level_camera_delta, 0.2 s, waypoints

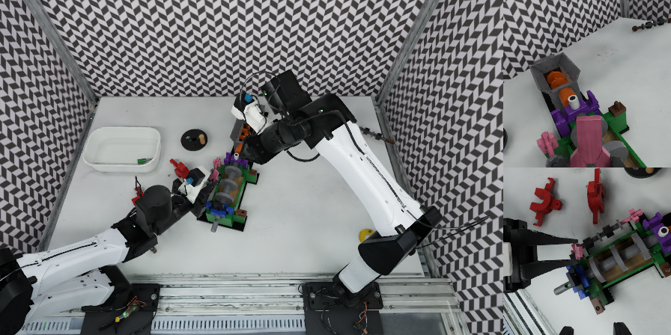R -3 570 390, -57 80 20, 63 27 73, 22. L -105 702 384, 62 22 75, 73 18 -66, 23. Camera 880, 1 85 52, 100 -1 0

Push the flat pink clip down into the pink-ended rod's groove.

R500504496495499498501 L523456504517507492477
